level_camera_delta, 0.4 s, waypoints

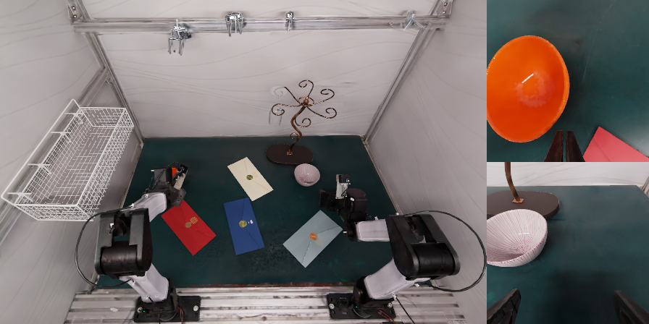R 355 821 516, -1 46 89, 100 1 1, 91. L -288 826 524, -11 79 60, 89 35 -30, 1. Camera 883, -1 77 64, 100 1 0

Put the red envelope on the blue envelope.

L479525489458533522499
